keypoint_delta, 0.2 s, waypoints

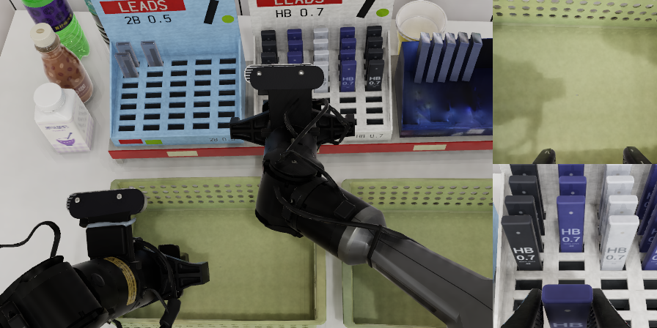R -13 711 445, 3 58 82, 100 0 -3, 19. L -159 692 230, 20 88 43, 98 -20 -5, 30. Camera 879, -9 89 45, 99 10 0

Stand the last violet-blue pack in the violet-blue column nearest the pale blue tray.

R503500550506501498493501498 L500500501505500498496502498
